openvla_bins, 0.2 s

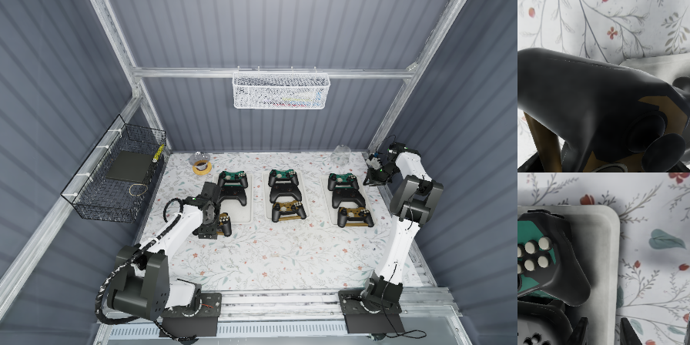R 520 52 1006, -20 46 87, 98 13 16, 25. L -183 204 840, -4 41 91, 4 -91 41, 84. Camera 867, 0 -64 -77

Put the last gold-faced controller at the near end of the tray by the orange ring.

128 128 128 128 128 128 67 142 115 142 115 129 126 114
